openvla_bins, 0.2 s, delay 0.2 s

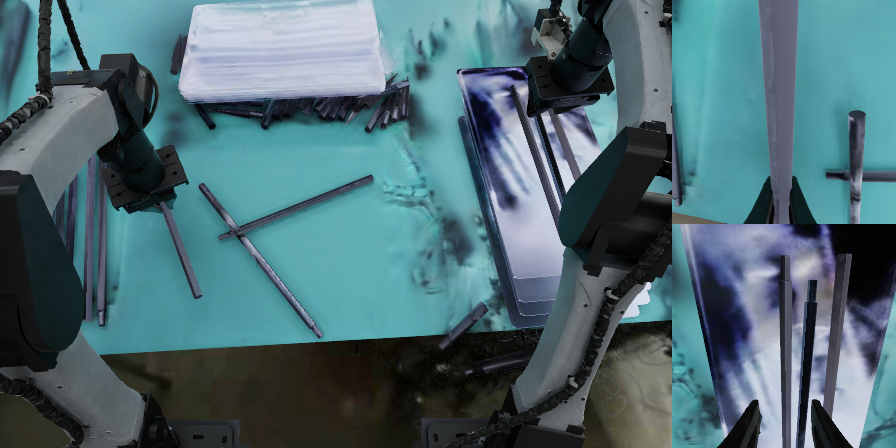R 314 -173 712, 2 30 96, 99 -11 1, 37. L -260 -29 719, -2 43 90, 90 -39 20, 12. Camera 709, 1 -43 -90

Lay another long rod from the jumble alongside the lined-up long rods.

128 128 128 128 128 128 105 109 134 142 125 130 133 0
